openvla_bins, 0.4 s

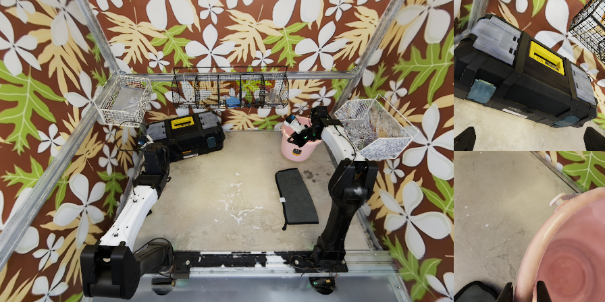R 321 -57 925, -36 15 92, 72 -59 37, 17. L -258 -10 796, -13 -47 87, 77 -61 -22, 93. Camera 874, -2 -62 -78

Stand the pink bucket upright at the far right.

131 133 137 128 128 128 0 128 128 128 128 128 128 255
